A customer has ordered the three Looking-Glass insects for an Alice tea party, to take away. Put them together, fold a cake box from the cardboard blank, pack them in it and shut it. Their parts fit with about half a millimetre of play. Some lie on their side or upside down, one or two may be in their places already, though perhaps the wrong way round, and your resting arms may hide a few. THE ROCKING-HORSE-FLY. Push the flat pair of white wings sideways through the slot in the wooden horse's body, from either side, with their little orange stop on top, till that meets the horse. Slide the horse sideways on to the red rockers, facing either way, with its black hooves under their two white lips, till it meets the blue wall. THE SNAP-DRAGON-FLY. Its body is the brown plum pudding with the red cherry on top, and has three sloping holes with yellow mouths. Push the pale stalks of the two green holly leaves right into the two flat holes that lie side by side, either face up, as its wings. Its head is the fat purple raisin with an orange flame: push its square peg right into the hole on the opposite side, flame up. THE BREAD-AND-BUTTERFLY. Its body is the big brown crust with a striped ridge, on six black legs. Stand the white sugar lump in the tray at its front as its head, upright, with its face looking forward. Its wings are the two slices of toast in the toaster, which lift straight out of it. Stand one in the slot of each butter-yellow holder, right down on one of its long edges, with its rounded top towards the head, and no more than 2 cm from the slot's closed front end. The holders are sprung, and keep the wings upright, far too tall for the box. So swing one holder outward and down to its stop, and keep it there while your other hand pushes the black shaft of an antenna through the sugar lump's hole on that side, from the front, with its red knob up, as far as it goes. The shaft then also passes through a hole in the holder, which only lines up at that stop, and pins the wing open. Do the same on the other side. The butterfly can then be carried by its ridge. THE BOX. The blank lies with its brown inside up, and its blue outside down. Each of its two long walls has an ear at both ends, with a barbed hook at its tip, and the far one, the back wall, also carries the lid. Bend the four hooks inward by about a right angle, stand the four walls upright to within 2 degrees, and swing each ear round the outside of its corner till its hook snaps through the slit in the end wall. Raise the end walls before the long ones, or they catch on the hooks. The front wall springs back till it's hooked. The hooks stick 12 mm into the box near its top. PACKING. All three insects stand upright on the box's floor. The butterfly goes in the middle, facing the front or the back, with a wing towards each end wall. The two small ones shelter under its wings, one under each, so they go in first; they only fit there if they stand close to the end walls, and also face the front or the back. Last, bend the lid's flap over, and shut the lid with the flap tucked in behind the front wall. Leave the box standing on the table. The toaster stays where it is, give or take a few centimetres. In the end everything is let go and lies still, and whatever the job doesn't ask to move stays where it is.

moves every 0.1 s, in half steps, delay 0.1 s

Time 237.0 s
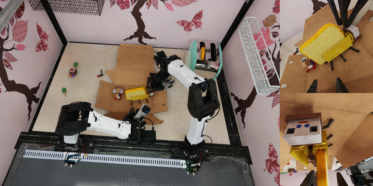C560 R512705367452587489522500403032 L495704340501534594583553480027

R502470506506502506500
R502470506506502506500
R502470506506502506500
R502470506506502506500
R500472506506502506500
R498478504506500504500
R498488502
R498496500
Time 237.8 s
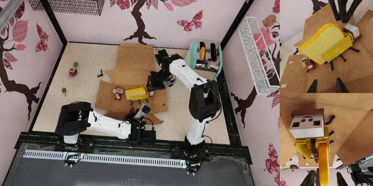C560 R512702368450586491522503402032 L495704340501534594583553480027

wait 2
R506484502 L472494498488510503500
R514472503 L444488496479518508500
R516470505 L444484496476520506500
R520466502504496498500 L448480496470524504500
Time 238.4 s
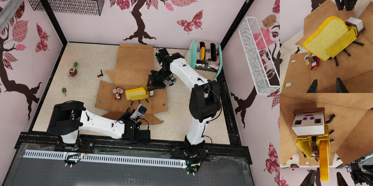C560 R513700369450586492522503402032 L488704339504538592579555474027

R522462496504492496500 L444496496467528509500
R518468495504492496500 L450510496471526512500
R512478493511484489500 L447508492469530512500
R507490491519476483500 L447512490467532513500
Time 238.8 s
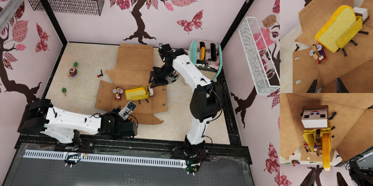C560 R515694369450586493524506403032 L477700339513550586575552459027

R506496494519478483500 L451514490471528512500
R500494496523472480500 L447512488469532512500
R498492496527468480500 L441518484465536517500
R498494498523474482500 L445522486469532516500
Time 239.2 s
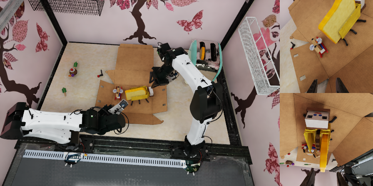C560 R516693368456590495535512407032 L468700339520562576568547444027

R500496498525472480500 L442520482467536515500
R502494500526470478500 L440524478465540517500
R500494502525474480500 L446526478469536514500
R498490502529470480500 L448522472469540514500
